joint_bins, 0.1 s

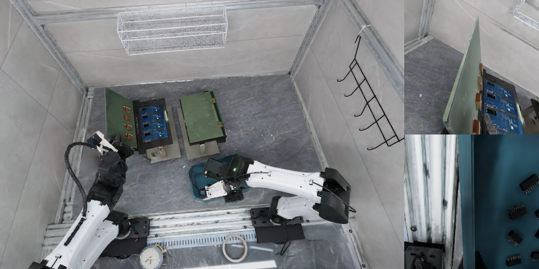R joints 64 75 54 -67 -4 -35, 82 -112 112, -5 6 -100, 99 14 -5, 3. L joints -19 42 22 4 -28 -33, 300 287 225, 96 17 -23, 26 -87 43, 23. Camera -112 -12 973, 47 -2 -88, -8 -100 -1

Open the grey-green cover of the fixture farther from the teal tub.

133 137 125 138 129 131 0 141 129 129 122 139 107 75
